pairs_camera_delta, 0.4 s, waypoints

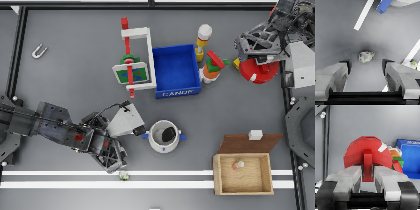R 233 -98 639, 2 29 96, -98 20 -5, 12. L -117 109 787, 16 20 97, 49 83 -26, 50. Camera 821, -1 -29 -96

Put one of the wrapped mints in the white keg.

R: position x=+0 y=+0 z=+0 rotation rx=+0.0 ry=+0.0 rz=-0.1 grip=-12 | L: position x=+2 y=+3 z=+22 rotation rx=+0.1 ry=-0.2 rz=-0.3 grip=-1
